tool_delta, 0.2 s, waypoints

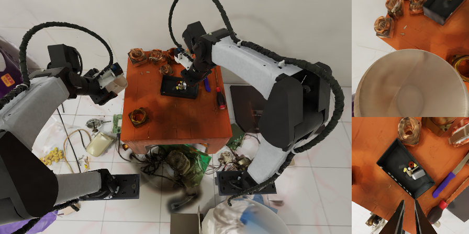R 68 534 366, -16 97 18, 78 1 62, 21. L -246 523 326, 21 85 48, 57 29 -77, 70. Camera 641, 2 93 37, 100 -2 0

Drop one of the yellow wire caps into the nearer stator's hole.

R503499499500500499499 L481502464500539476474
